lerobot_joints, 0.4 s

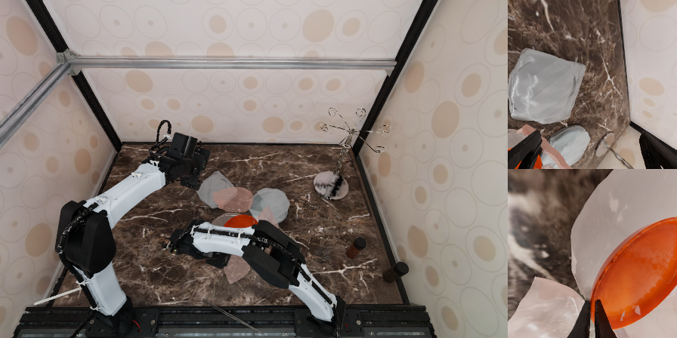R joints 67 129 96 -73 27 1, 215 0 36, 32 -39 -86, 86 -26 44, 3. L joints -23 106 89 -32 0 -90, 458 102 183, 60 -26 -76, 70 -30 65, 97. Camera -114 -64 893, 63 -2 -78, 0 -100 2
{"right_j1.pos": 67.1, "right_j2.pos": 128.5, "right_j3.pos": 96.2, "right_j4.pos": -72.9, "right_j5.pos": 27.4, "right_j6.pos": 1.3, "right_grip.pos": 3, "left_j1.pos": -23.5, "left_j2.pos": 105.7, "left_j3.pos": 88.6, "left_j4.pos": -32.2, "left_j5.pos": 0.0, "left_j6.pos": -90.2, "left_grip.pos": 97}

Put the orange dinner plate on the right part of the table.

{"right_j1.pos": 67.7, "right_j2.pos": 117.3, "right_j3.pos": 90.7, "right_j4.pos": -63.5, "right_j5.pos": 30.0, "right_j6.pos": 1.8, "right_grip.pos": 0, "left_j1.pos": -23.5, "left_j2.pos": 105.7, "left_j3.pos": 88.6, "left_j4.pos": -32.2, "left_j5.pos": 0.0, "left_j6.pos": -90.2, "left_grip.pos": 98}
